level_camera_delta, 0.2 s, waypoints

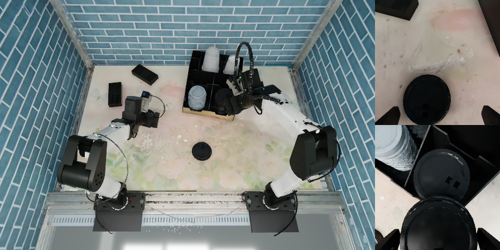R 213 793 527, -21 88 43, 90 0 44, 89. L -169 859 514, 20 72 67, 96 0 -29, 94. Camera 936, 1 88 47, 100 -1 0

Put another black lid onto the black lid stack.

R499491509500501500498 L487505494501499500501
